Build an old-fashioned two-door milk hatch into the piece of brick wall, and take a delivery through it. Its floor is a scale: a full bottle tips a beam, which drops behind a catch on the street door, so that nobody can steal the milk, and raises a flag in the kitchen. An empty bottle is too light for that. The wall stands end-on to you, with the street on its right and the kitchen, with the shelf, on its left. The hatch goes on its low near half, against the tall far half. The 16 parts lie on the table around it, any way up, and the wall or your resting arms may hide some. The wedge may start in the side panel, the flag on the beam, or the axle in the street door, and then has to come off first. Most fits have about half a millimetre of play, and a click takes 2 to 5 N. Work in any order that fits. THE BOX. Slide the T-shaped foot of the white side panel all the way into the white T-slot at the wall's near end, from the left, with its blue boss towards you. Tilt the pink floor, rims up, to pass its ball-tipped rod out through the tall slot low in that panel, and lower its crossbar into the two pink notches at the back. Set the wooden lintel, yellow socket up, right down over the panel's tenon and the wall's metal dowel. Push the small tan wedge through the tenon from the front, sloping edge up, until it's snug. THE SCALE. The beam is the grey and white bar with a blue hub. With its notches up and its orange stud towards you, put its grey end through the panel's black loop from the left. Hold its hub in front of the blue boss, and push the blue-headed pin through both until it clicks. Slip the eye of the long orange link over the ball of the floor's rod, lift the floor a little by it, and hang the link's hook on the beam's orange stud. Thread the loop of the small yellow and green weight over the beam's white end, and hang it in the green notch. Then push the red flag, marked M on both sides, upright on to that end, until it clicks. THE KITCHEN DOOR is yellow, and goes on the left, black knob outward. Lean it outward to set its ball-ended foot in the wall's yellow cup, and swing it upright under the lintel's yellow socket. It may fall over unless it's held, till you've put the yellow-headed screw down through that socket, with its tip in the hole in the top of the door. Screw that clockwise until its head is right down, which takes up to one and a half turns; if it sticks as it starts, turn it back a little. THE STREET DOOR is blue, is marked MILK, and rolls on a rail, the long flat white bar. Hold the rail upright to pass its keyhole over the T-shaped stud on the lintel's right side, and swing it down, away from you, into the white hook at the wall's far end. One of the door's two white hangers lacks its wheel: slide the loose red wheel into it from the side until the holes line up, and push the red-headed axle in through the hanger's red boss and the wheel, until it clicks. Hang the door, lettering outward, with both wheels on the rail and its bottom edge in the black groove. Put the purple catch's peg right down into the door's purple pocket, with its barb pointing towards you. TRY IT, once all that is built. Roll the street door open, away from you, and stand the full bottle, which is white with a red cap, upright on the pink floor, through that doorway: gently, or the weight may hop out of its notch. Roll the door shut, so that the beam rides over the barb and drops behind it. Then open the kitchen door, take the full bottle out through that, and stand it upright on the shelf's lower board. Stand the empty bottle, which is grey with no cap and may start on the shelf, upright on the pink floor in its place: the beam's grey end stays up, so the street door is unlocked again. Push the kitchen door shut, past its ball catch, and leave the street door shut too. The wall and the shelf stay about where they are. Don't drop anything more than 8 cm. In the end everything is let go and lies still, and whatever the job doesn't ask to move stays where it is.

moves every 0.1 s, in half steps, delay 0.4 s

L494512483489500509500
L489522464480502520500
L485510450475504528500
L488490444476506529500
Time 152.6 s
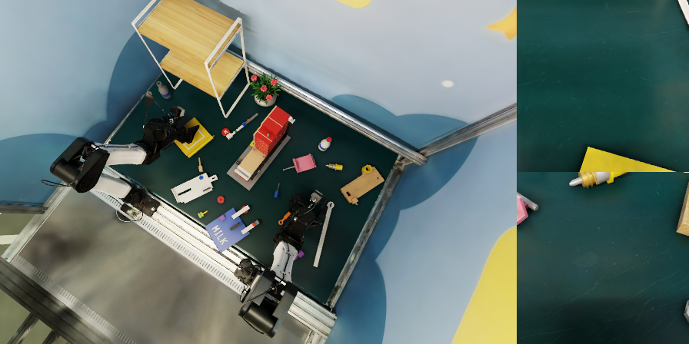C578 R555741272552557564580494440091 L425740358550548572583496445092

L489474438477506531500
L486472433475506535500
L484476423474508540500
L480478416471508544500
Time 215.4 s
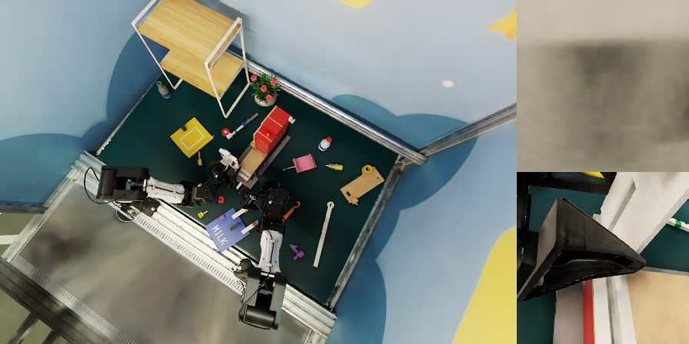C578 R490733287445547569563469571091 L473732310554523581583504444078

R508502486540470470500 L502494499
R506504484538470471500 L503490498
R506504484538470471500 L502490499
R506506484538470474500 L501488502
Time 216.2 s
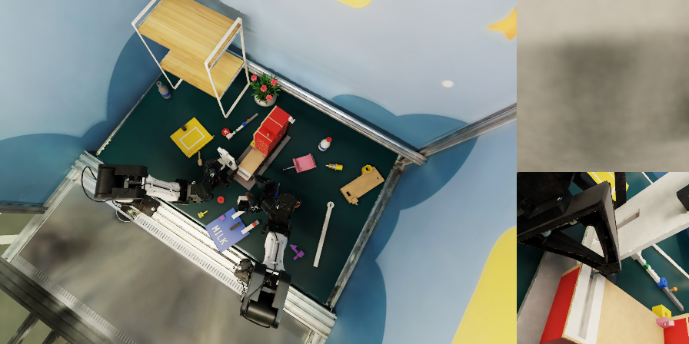C578 R494730286439536571532430563091 L471735310561525576578500437078

R507510489518486487500
R501508490510490494500
R497506492503492498500
R500508493
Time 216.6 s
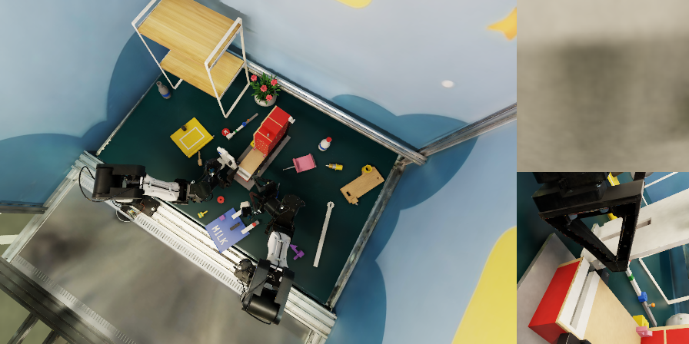C578 R496730285435532569514416552091 L471733310561524575578499437078

R501508494
R501508494
R501508494
R501506497
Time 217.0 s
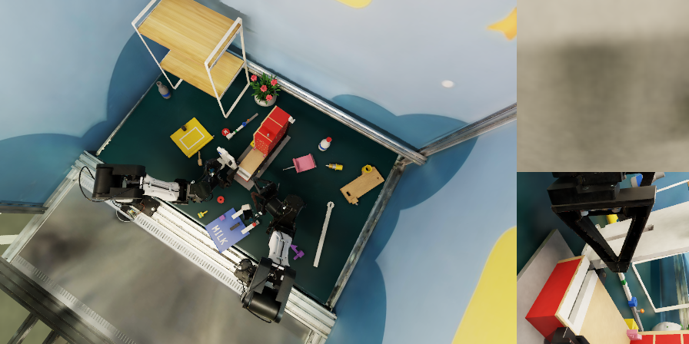C578 R496730284434531569508412547091 L471733310561524575578499437078

hold
hold
hold
R502496503
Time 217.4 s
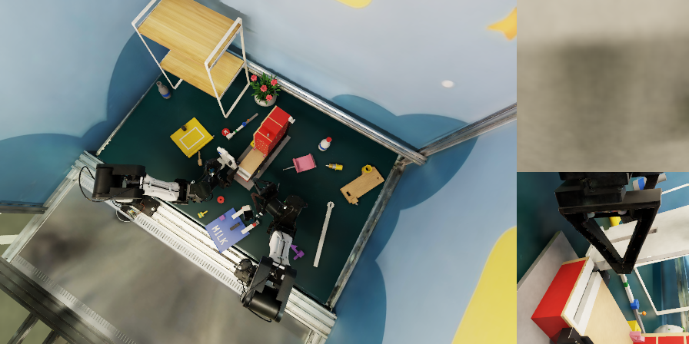C578 R496731284433531568507412547091 L471733310561524575578499437078

R502496503
hold
hold
hold
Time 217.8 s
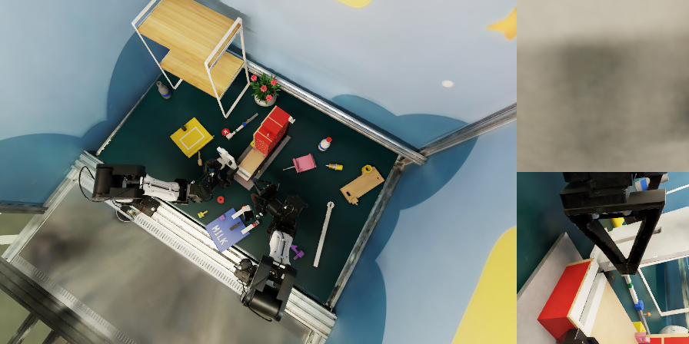C578 R496732283432531567508413548091 L471733310561524575578500437078

hold
L503502498
L507504496498498501490
L508502495
L510500496
L514494496
L515490493
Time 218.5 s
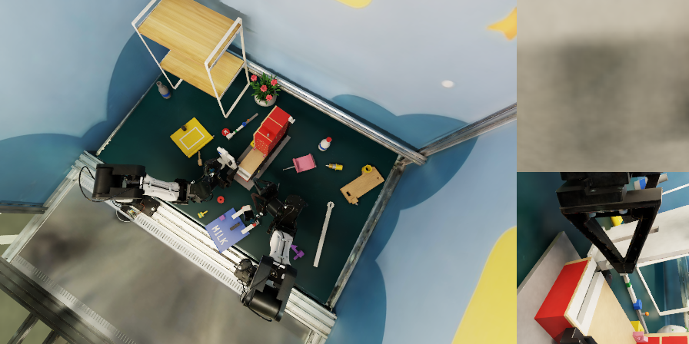C578 R496732284433531567508413548091 L471733310561524575578500437078

L512492492498498494490
L510494494498498494490
L510494496498498494490
L512494500498498494490
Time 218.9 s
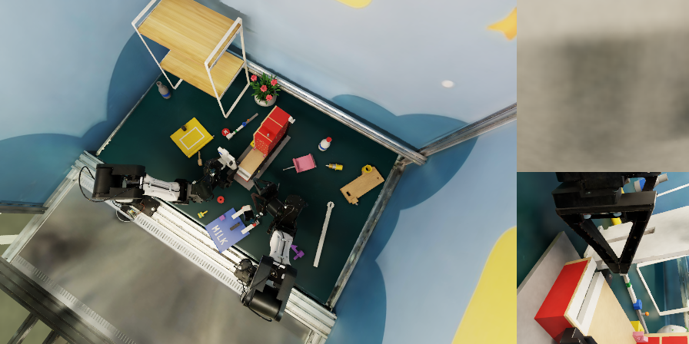C578 R496732284433531567508413548091 L471734310560526576578502438078

L512494500
L512496500
L512496497
L510496494
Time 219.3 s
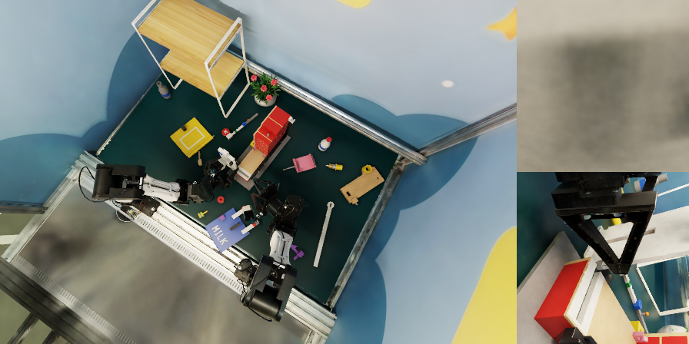C578 R496732284433531567508413548091 L471734310559526576579502438078

L510498494
L508500495
L507500496
L505500497
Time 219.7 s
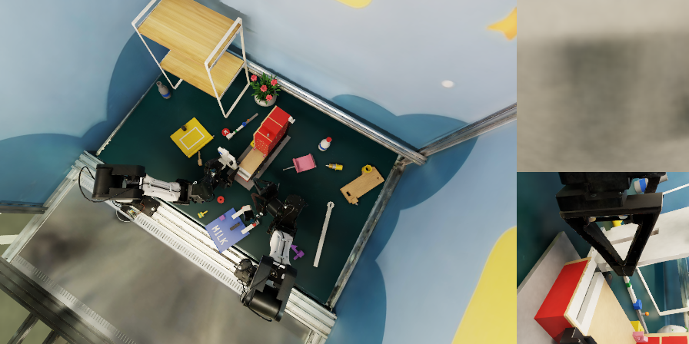C578 R496732284433531567508413548091 L472733310559525576579501439078

L506500498
L506502498
L504502500
L503502498
L503502498
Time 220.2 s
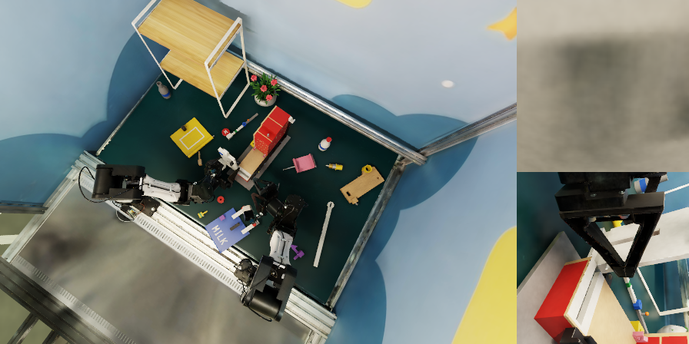C578 R496732284433531567508413548091 L472733309560525576579500438078

L503502498
hold
hold
hold
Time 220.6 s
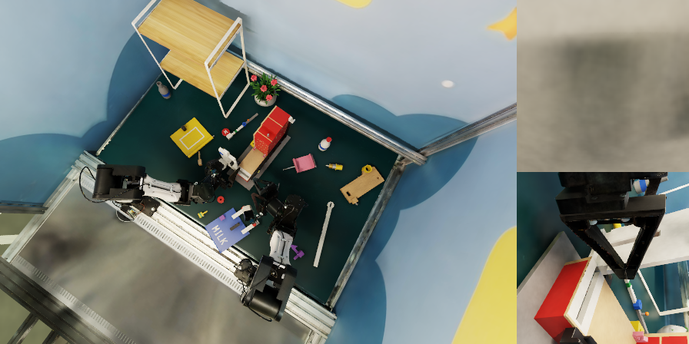C578 R496732284433531567508413548091 L472733309559525577579500439078

hold
L503500498
L505500497
L507500496
L507500496
L505498497
L503498498
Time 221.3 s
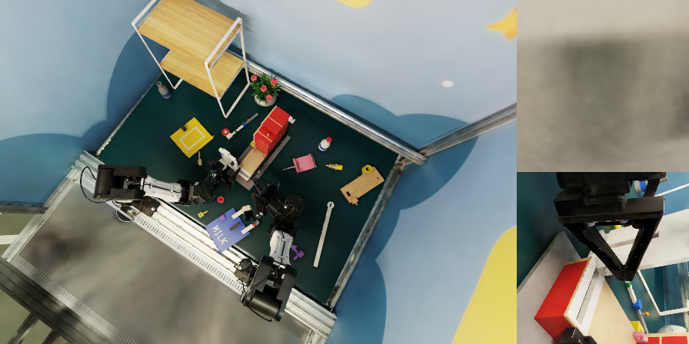C578 R496732284433531567508413548091 L473733309559525577579500439078

hold
hold
hold
hold
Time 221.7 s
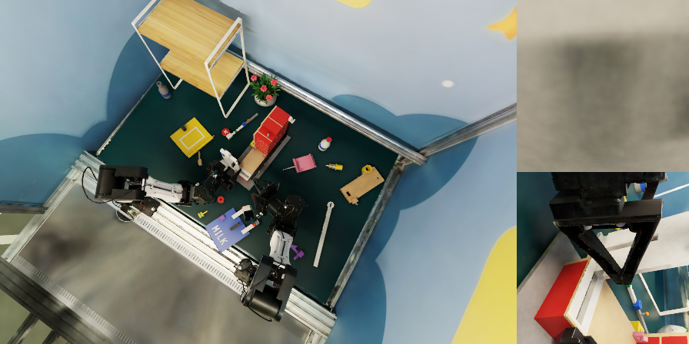C578 R496732284433531567508413548091 L474733308560525576579500438078

L503498498
L506500494
L509500492
L511500491
L511500491
L511500491
L509500492
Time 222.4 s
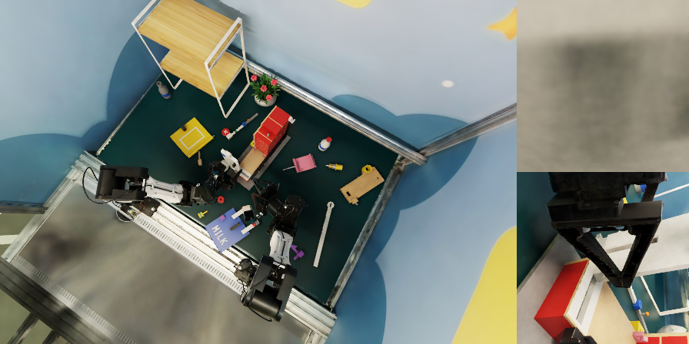C578 R496732284433531567508413548091 L475733307560525576579499438078

L509500492
L509500492
L511500491
L511500491
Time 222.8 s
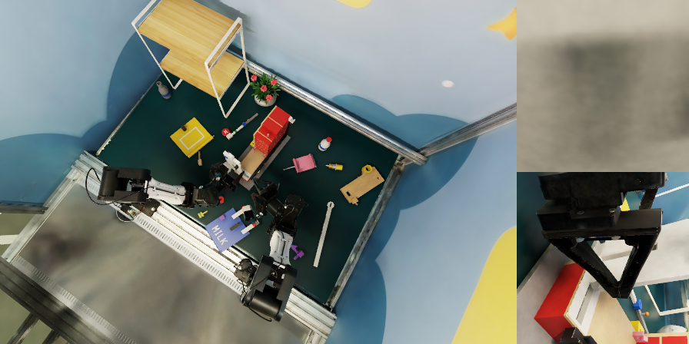C578 R496732284433531567508413548091 L477733306560525576578499438078

L511500491
L509500492
L509500492
L509502492
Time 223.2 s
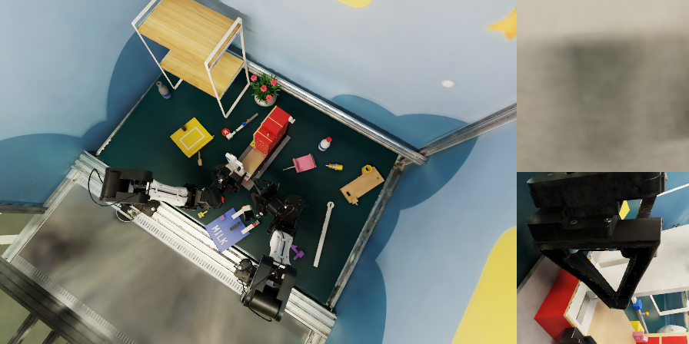C578 R496732284433531567508413548091 L479733304560525576578499438078

L511502491
L511500491
L511500491
L505500497
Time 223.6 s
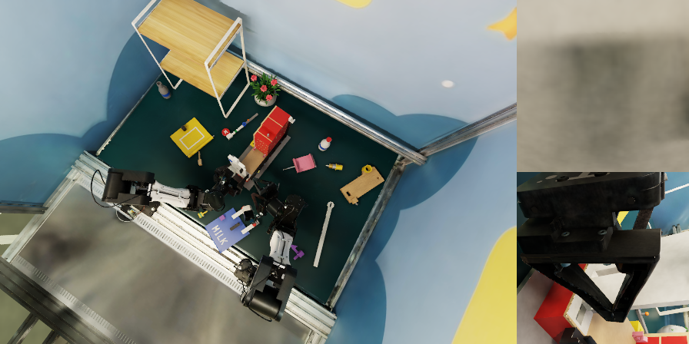C578 R496731284433531567508413548091 L481733302560525576578499438078

L507500496
L507500496
L507500496
hold
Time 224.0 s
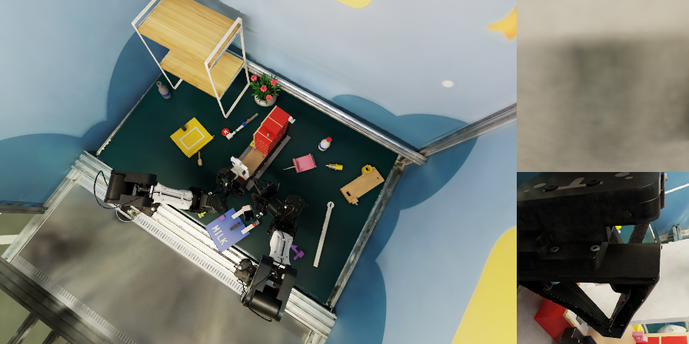C578 R496731284433531567508413548091 L484733301561525576578499438078

hold
hold
hold
L500498500
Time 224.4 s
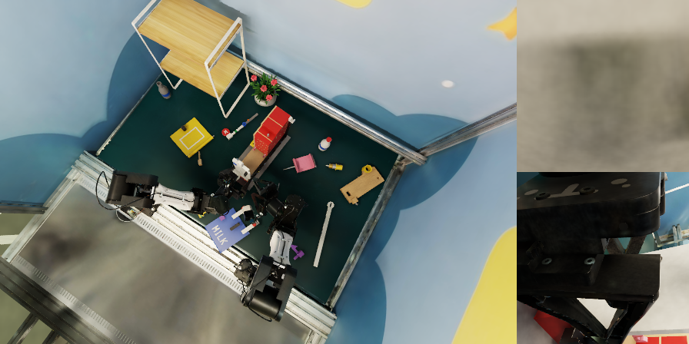C578 R496731284433531567508413548091 L485733299560525576578499438078

L502498496
L504498495
L506498494
L505498497
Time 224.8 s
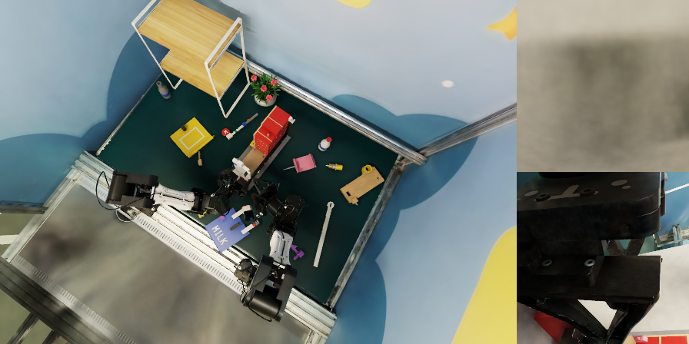C578 R496731284433531567508413548091 L485733299560525576579500438078

L500500500
hold
hold
hold
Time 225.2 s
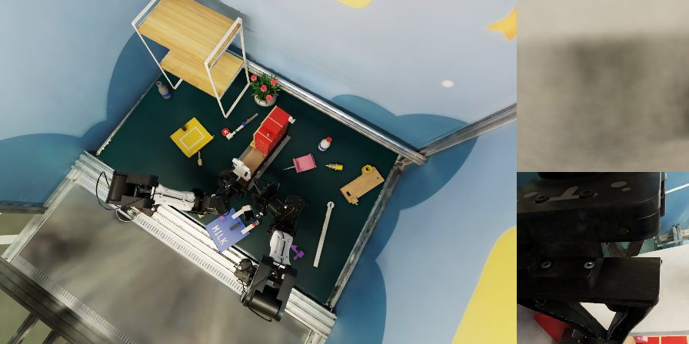C578 R496731284433531567508413548091 L485733299559525577579500439078

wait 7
L500500500500500500514
L500500500500500500514
L500500500500500500513
L497506499
L496510500500500507500
L496510500500500507500
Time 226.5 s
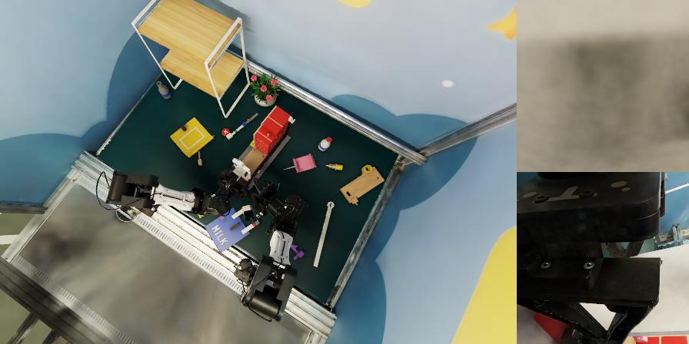C578 R496731284433531567508413548091 L485733299559524577579499439084

L496510500500500507500
L496508500502500506500
L498506501
hold
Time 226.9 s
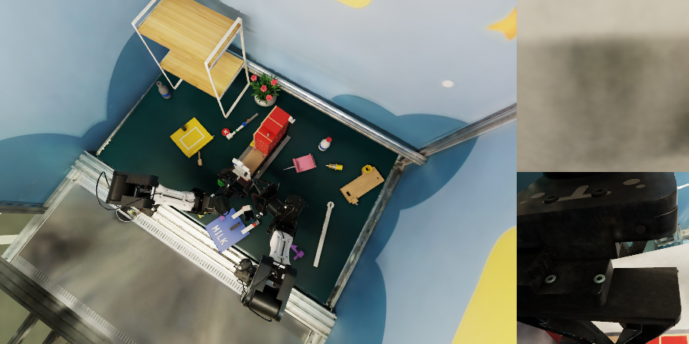C578 R496731284433531567508413548091 L486732299560523577579497439091

hold
R515502505491512508494 L488498484
R530504510479522516494 L476492470
R545506514472532523490 L464488459
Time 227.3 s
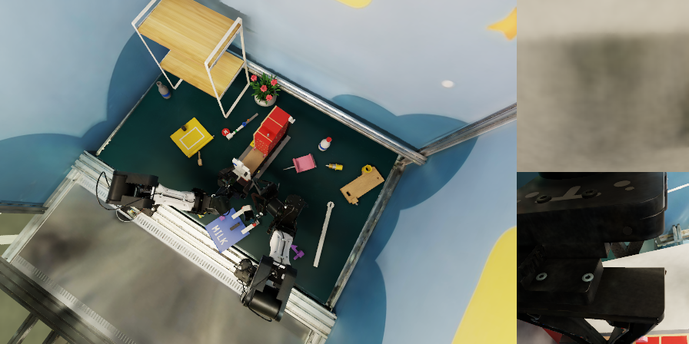C578 R496731284433531567508413548091 L485733299559524577579499439091

R553508516467536526493 L454480458
R556510517463538528490 L465472475500494496500
R557512516460540530493 L475474494498492494500
R558516513458540531490 L483482511500492496500
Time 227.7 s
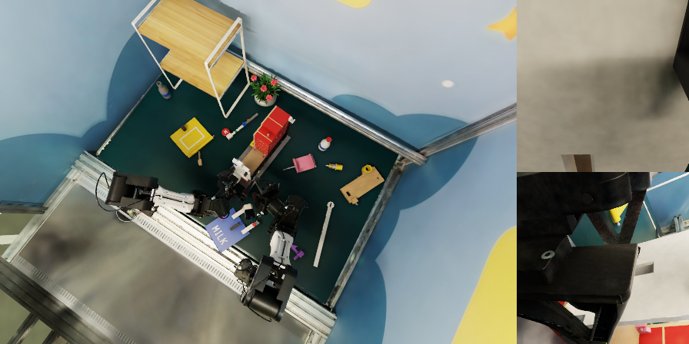C578 R499732284435531569514415551085 L484734296560526576578501437091

R557518511458540531493 L485486514500492496500
R556520510458540531490 L489484512500494496500
R556522510457540532493 L489484512501494494500
R556524507457542532490 L490484511501494494500
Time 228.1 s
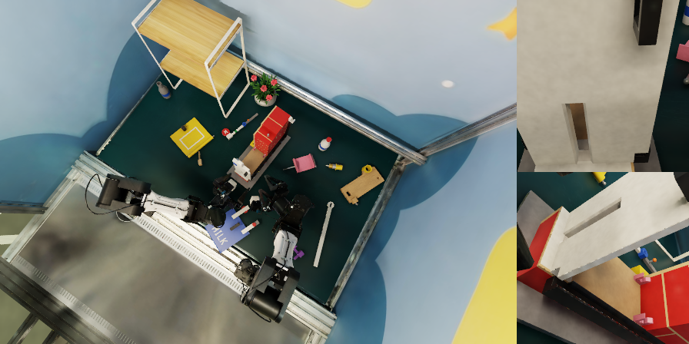C578 R507731287445535576533426559072 L481733290561526575577502436091

R556526507455542533493 L494490506
R555530505453542534490 L498492504
R555532505453542534493 L501496502
R556536502453542534490 L501496502
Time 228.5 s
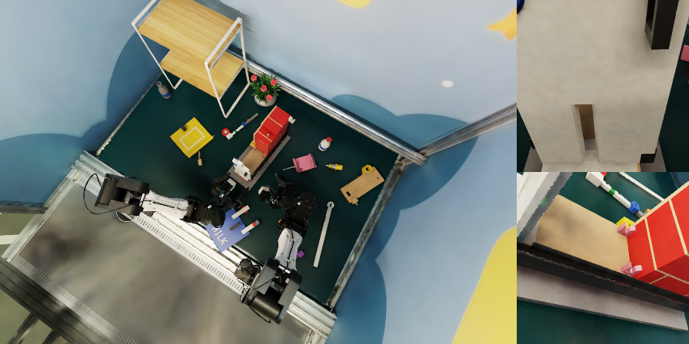C578 R516731290455542579554442561060 L480732291560526576578501438091

R554540499453542534494
R554540499453542534490
R552538500454542536493
R549534502458538534490
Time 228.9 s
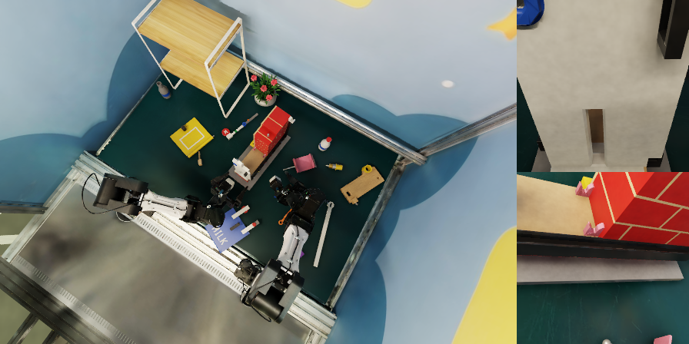C578 R525730293465550580572460556047 L479731291559525577579501439091

R542532499463532528493
R534532497468526525500
R522532493474520519500
R517530494479514516495
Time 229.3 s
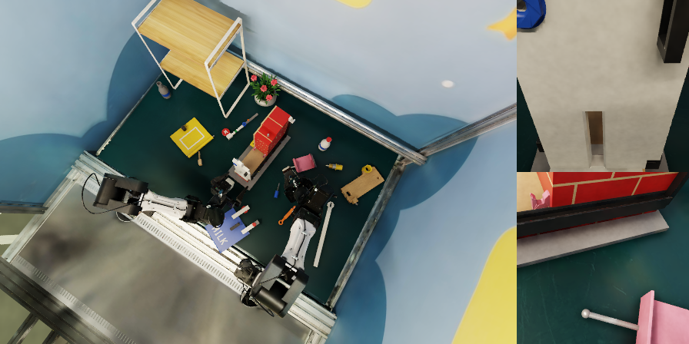C578 R533731295474559576587480546035 L480731291559524577579500439091

R514526496482510513495
R517522501486510511500
R518520503486508509500
R515520502488508508500
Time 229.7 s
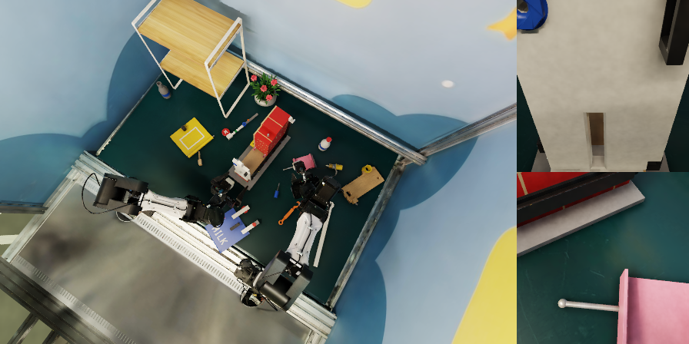C578 R538731297477565573593491537030 L479731291559524577579500439091

R514522500488508508500
R510522496490506506500
R507524496492504505500
R504524495492502505500
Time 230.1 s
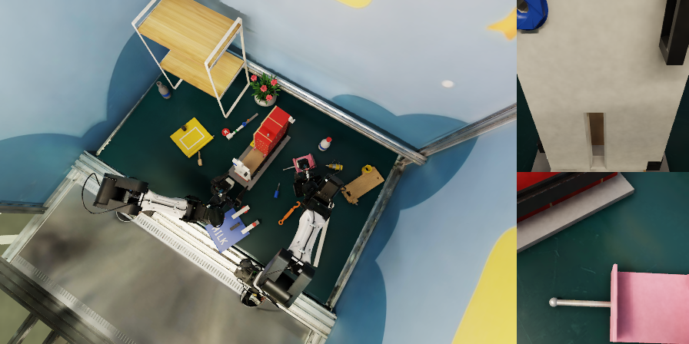C578 R541731298479567571595497532026 L479731291559524577579500439091

R502522496493500504500
R502522496493500504500
R503522498495500503500
R502518496
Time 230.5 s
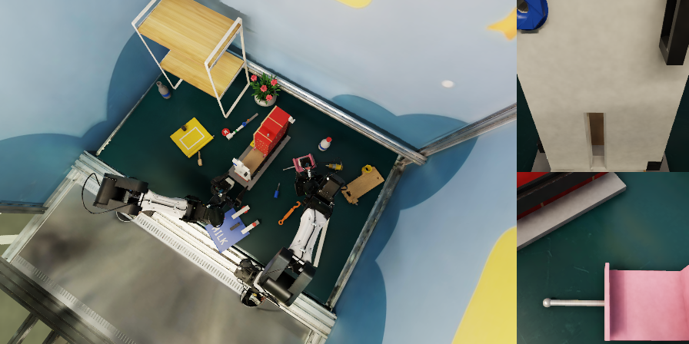C578 R542731298480568570595498530026 L479731291559524577579500439091

R501510497
hold
hold
hold
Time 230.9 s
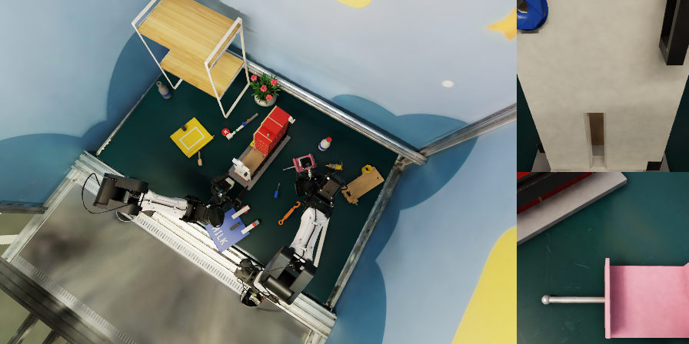C578 R542733298479570569596500529026 L479731291559524577579500439091

R499516524503500498500
R498532549505502497500
R499532550507502496500
R492534550505502497500
R490524547507502496500
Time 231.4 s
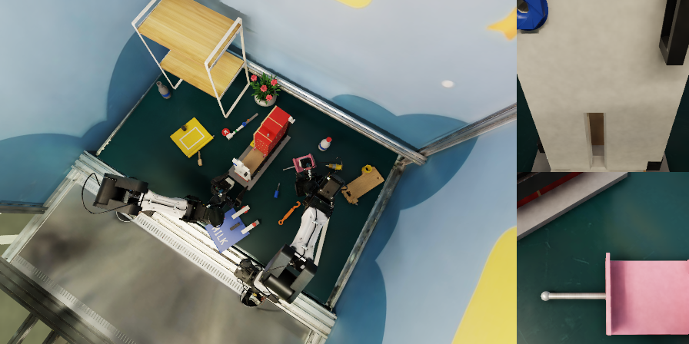C578 R542734298479570568596501529026 L479731291559524577579500439091

R493522545507502496500
R495516537505502497500
R493514530
R494510528503500498500
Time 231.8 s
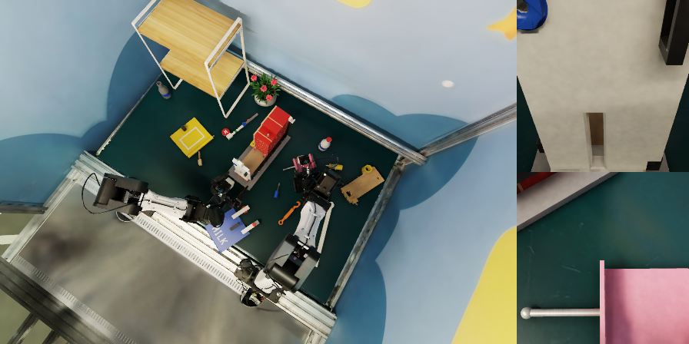C578 R542741302479571568596501528026 L480731291559524577579500439091

R490510525
R491510523
R491510520
R491510520
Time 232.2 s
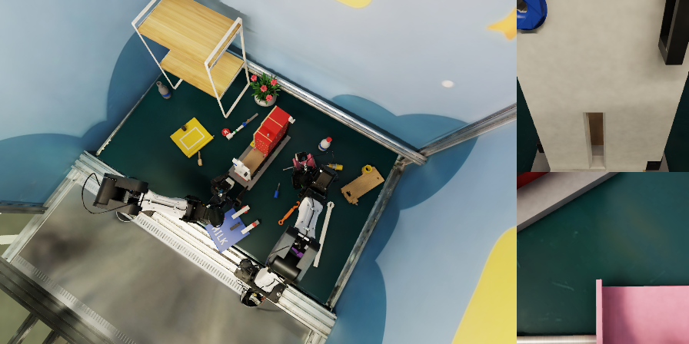C578 R541745306480571568596501528026 L480731291559524577579500439091

R491510523503498501500
R490508521
R490502518
R491498513
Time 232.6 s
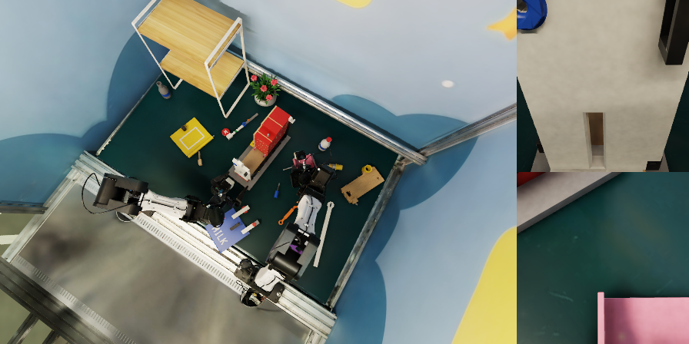C578 R541748308480571567596501528026 L480731291559524577579500439091

R490498511
R492498510
R492498510
R494498509
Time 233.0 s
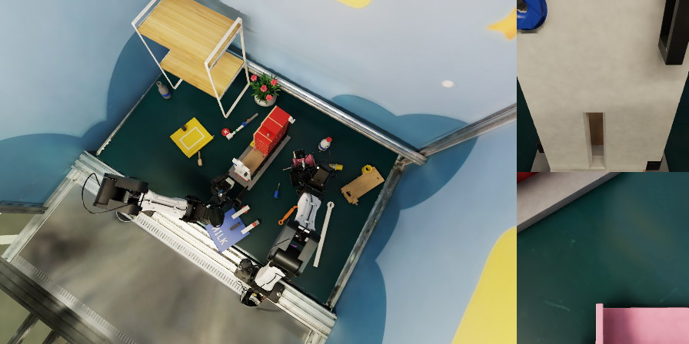C578 R540749309479571567596501529026 L480731291559524577579500439091

R496500505
hold
hold
hold
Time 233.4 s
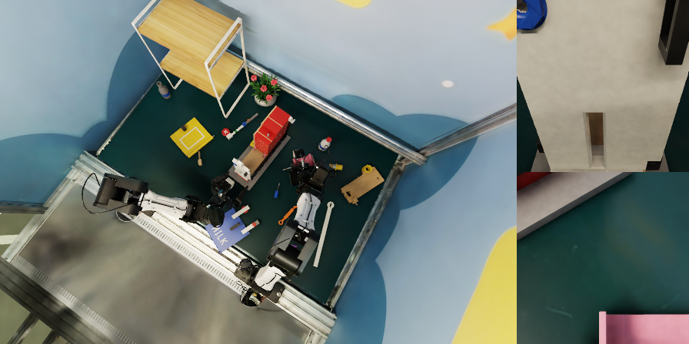C578 R540749310479570568596501529026 L480731291559524577579500439091

hold
R499502498500500500474
R499502498500500500474
R499502498500500500491
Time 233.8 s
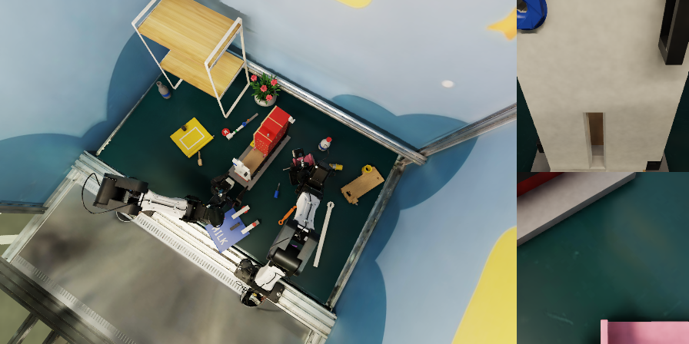C578 R539749311479570568596500529026 L480731291559524577579500439091

hold
hold
hold
hold
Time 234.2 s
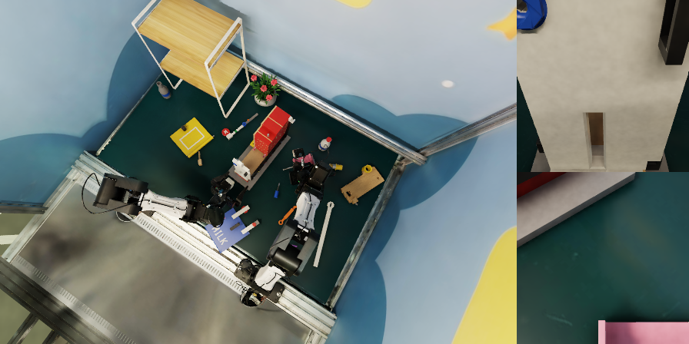C578 R539749311479570569596500529003 L480731291559524577579500439091

hold
hold
R498502497
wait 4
R498502497
R498502497
R498502497
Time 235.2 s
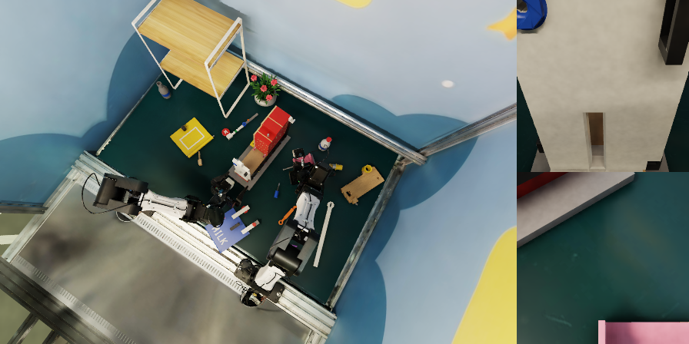C578 R539749311479569569596500529003 L480731291559524577579500439091

R498502497
hold
hold
R498502497
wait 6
R501484490494502502498 L473506510493504511500
R503466482492506503498 L445510521487510520500
R505454478492506503498 L433512526483510525500
R510444463494512502498 L429508526482510523500
R517436452499518498498 L430514523483512525500
R520430442502522496498 L419520525482512528500
R527438464507518496498 L440518517486510523500
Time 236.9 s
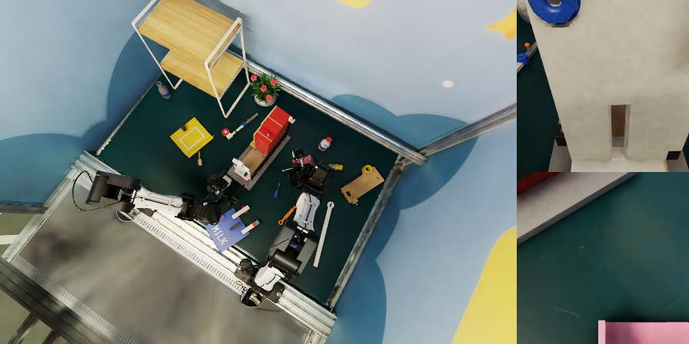C578 R539748309479572566596502529003 L474731294559530575578502437091

R530442462506520494498 L442514513486510523500
R529448453504520495498 L436514515484512524500
R524448433501522497498 L418514524484512527500
R524448456505518497498 L439512515488510522500
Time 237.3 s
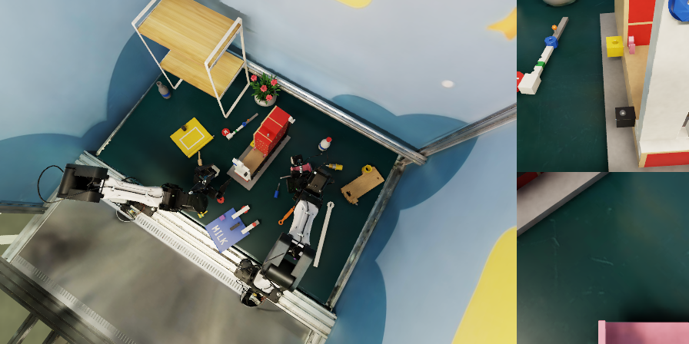C578 R536744300480576562597505524003 L464729299559540571576504435091

R525446458507518496498 L440512510487514525500
R521450451502520496498 L435518510485516529500
R520450431501522497498 L419512518483516530500
R521442425501524497498 L417504519481518526500
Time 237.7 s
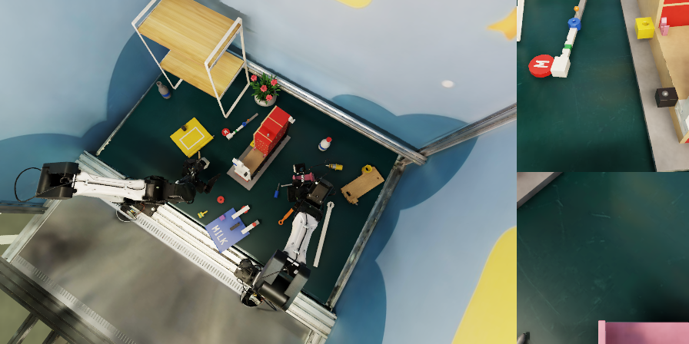C578 R537739289486578561599506515003 L452727304558549565574503433091

R521442425501524497498 L420506513481522526500
R518448424499522498498 L423510509479524527500
R515452422497522499498 L429504507480524525500
R513454420497522499498 L439496508481524519500
